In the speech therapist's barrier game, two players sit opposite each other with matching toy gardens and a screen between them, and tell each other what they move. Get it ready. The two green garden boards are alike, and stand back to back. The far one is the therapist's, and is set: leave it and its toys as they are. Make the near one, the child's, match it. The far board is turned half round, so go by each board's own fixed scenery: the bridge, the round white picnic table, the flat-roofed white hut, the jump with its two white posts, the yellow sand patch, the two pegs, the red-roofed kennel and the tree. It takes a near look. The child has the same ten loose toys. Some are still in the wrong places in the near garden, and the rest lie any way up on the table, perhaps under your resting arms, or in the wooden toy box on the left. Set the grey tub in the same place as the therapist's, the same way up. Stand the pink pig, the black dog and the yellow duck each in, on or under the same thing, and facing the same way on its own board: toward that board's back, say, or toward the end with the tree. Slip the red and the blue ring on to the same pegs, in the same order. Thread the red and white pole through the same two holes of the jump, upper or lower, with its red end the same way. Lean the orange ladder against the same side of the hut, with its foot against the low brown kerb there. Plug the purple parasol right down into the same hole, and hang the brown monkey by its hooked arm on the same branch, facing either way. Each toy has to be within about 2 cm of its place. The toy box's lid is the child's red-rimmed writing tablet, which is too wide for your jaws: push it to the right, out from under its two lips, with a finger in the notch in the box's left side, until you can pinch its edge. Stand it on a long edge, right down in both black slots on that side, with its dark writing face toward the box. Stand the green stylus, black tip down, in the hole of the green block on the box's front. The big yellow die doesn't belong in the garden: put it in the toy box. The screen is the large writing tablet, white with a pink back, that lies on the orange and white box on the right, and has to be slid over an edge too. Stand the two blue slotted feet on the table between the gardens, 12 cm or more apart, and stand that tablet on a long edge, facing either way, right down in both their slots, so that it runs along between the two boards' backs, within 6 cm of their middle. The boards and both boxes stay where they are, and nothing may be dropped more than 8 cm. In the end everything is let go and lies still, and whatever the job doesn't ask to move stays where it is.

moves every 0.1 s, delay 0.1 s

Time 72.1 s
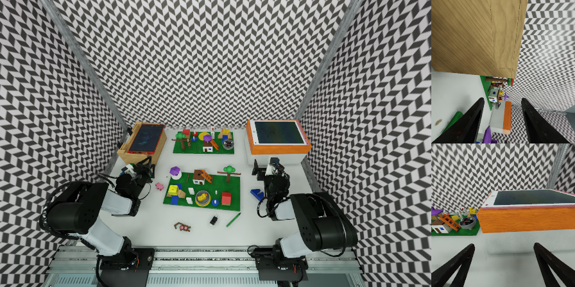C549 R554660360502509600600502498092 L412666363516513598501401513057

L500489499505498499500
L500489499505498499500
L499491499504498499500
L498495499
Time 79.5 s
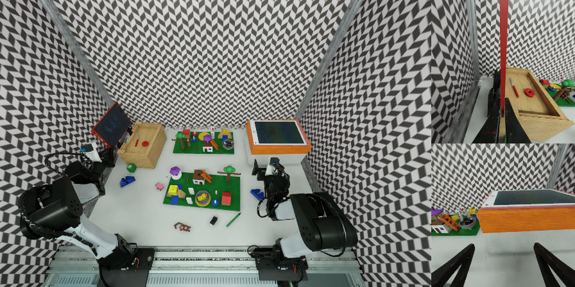C549 R554660360502509600600502498092 L363649372509502600599487491006

L494493504507502511495
L494491503507502510495
L495488502507501510495
L495487502507501509495
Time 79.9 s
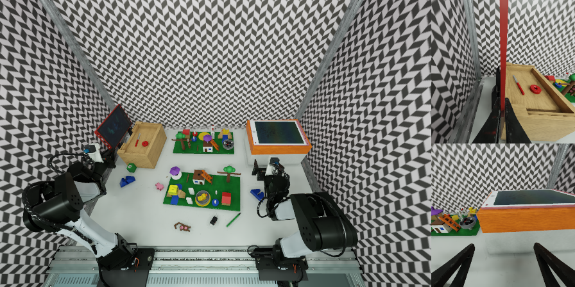C549 R554660360502509600600502498092 L362653374510503599599493490006

L496487502507501508495
L495488503507501508495
L495487502507501507495
L496485501507501507495
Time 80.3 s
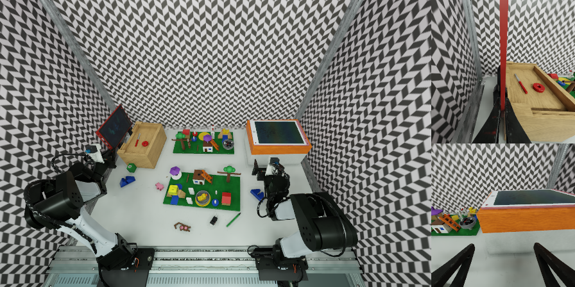C549 R554660360502509600600502498092 L361655375510503599599496490006

L497483500507501506495
L498481500507501506495
L498482500507501506495
L498482500507501506495
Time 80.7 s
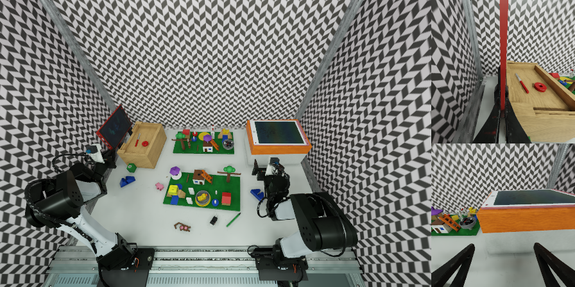C549 R554660360502509600600502498092 L360655375510503599600497490006

L498484499506501505495
L500490499504501503495
L501495499
L501498500
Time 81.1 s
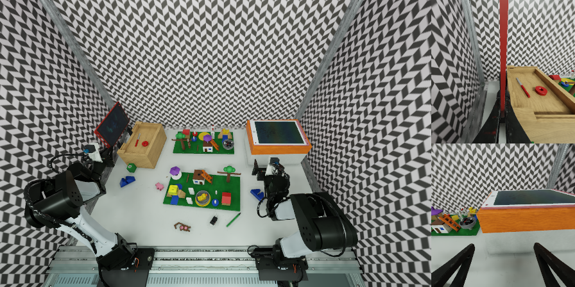C549 R554660360502509600600502498092 L360651375510498599599503490006

hold
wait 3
L500504500497499498495
L499507500495499496495
L499508500495498495495
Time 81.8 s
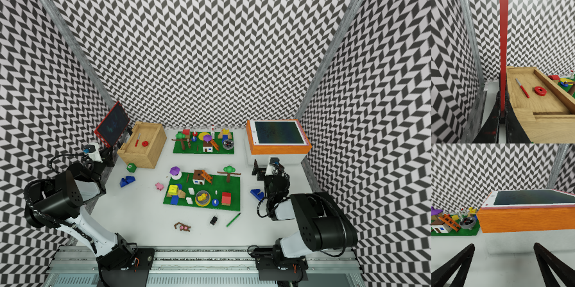C549 R554660360502509600600502498092 L360651375511497599599503489006

L499507499497498497495
L500504499499499499495
L501506499
L501509499
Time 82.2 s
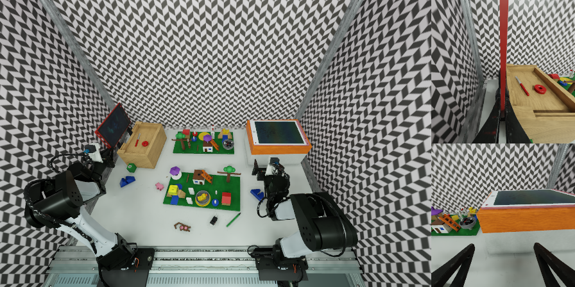C549 R554660360502509600600502498092 L360653375511500599599501489006

L500511499
L500515499
L501516498
L501515498
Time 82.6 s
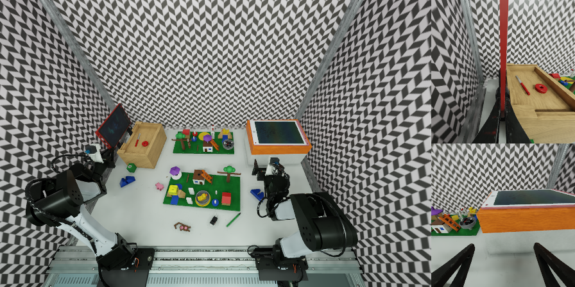C549 R554660360502509600600502498092 L360654376511499599599501489006

L501515497
L502516497
L502516497
L502517497498499498495
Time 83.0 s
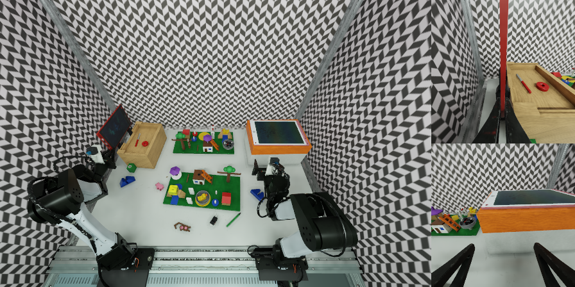C549 R554660360502509600600502498092 L360656376511499599599502489006

L502517497498499498495
L502517496498499498495
L502518496498499498495
L502518496498499498495
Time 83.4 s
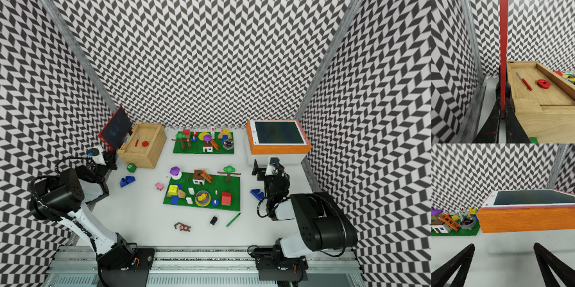C549 R554660360502509600600502498092 L360659376511499599599502489006

L502517497498499498495
L502516497498499498495
L501515498498499498495
L501512498498499498495
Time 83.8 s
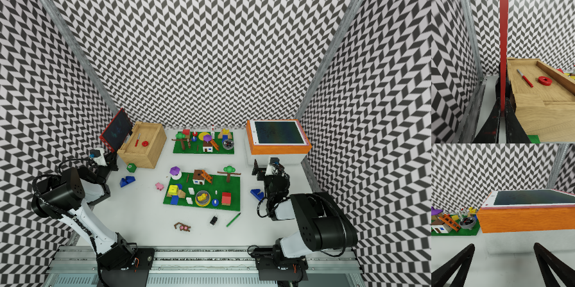C549 R554660360502509600600502498092 L360662376511499599599501489006

L501510498
L501508498
L501508498
L501508498
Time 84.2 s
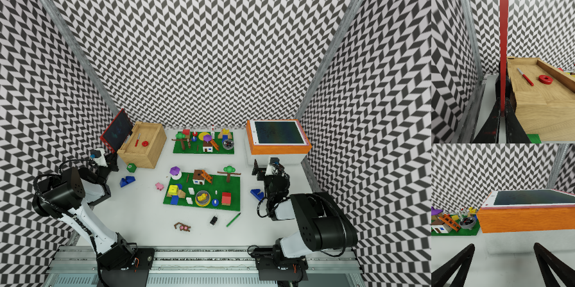C549 R554660360502509600600502498092 L360663376511499599599501489006

L501508498
L501506498
L501504498
L501503499
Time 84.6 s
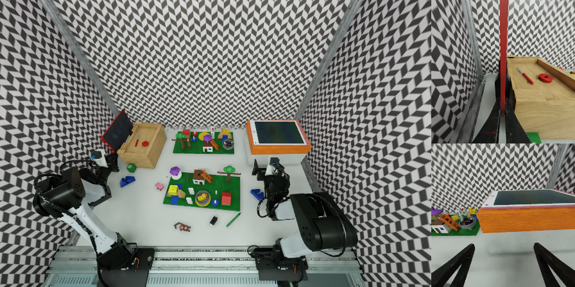C549 R554660360502509600600502498092 L360664375510500599599501490006

L501503499
L501503500
L501503500
L501503500
L501503500
L501503500
L501503500
L500503500
L500503500
L500503500
L500503500
L500503500
L500503500
L500503500
L500503500
L500503500
R497501495495500505500 L500501500499500500514
R494503490490500509500 L500500500500500500509
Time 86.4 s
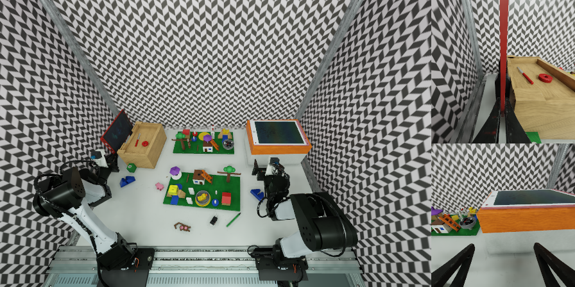C549 R554660360502509600600503498092 L360664375510499599599501490007

R491505484485501514500 L503497485498501499507
R488513480481502516500 L506489472499503499500
R492522485481502512500 L505485474
R494529483478504512500 L502477472501503503500
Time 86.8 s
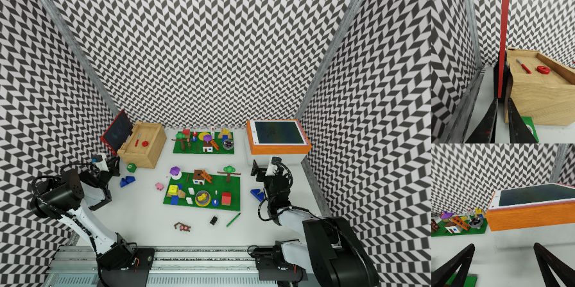C549 R551656356499514599599512499092 L361669371509506599599495491015

R494530481477505513500 L498477471499501503500
R491525475477506515500 L504483466492499506500
R491523473477508515500 L510486468487499510500
R492527469475510514500 L521496472483501514500
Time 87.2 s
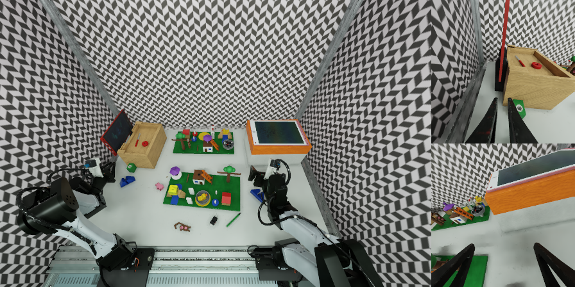C549 R547663350497535594596526494092 L361665360507513599600492494015

R494530467473511513500 L524508473479501515500
R496529464473513511500 L529515476478504515500
R498528463473515509500 L532515479479507516500
R498525461474516507500 L534512483479510517500
